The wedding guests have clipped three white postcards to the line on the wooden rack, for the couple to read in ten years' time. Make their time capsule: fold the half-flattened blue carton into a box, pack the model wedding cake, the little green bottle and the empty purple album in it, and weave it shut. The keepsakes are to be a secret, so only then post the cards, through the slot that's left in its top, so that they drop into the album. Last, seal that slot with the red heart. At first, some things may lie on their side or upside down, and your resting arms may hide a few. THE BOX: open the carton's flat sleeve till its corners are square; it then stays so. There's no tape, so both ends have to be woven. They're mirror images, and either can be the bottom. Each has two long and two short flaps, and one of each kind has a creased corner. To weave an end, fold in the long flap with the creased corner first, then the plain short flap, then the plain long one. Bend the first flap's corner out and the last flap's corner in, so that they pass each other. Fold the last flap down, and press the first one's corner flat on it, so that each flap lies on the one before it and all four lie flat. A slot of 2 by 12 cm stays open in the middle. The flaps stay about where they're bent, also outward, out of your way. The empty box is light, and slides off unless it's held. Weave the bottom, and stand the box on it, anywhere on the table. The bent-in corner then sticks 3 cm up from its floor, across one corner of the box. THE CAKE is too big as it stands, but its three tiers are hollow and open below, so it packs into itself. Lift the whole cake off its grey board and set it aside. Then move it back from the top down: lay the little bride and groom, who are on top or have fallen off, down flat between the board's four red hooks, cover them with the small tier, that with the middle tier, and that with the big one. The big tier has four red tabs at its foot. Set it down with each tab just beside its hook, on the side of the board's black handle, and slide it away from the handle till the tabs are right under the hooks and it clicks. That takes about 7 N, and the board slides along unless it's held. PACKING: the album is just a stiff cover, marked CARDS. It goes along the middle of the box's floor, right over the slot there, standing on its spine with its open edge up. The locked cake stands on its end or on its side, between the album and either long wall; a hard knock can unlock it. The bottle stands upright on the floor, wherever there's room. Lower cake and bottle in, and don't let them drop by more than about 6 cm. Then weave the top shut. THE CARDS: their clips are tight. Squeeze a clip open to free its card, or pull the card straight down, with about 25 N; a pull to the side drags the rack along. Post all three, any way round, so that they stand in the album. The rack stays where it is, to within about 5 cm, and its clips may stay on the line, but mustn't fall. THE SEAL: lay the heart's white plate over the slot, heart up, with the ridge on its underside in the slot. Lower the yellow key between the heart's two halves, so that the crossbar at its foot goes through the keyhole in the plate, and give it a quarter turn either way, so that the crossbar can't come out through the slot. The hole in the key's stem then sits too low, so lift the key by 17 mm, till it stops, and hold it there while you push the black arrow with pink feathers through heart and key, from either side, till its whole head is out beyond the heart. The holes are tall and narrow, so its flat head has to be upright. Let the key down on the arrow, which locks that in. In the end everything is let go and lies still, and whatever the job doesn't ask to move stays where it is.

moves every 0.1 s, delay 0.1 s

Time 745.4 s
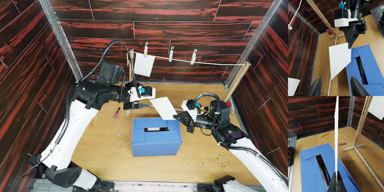C552 R532654342409526532535507594001 L508624343581553524498544410049

R471490500517474519500 L501502498
R473484499519474521500
R475480497518475521500
R478479493517477520500
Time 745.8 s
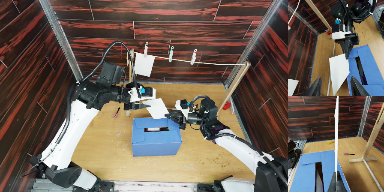C552 R523658348401509514515504599001 L508625343581554523497543410049

R485477489515482515500
R488477487513485512500
R491477488510488510500
R490482491508489508500
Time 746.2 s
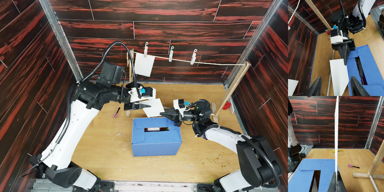C552 R519656348400496501502497600001 L508625343581554523497543410049

R491485492506491506500
R493488493505493504500
R494490494504495503500
R494494496503496502500
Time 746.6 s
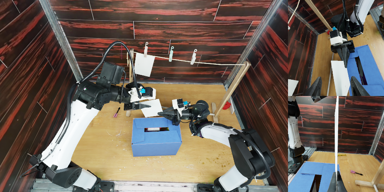C552 R517656347400492496496494600001 L508625343581554523497543410049

R495495497502496501500
R496494496502497501500
R497493496502497501500
R497493495502497501500
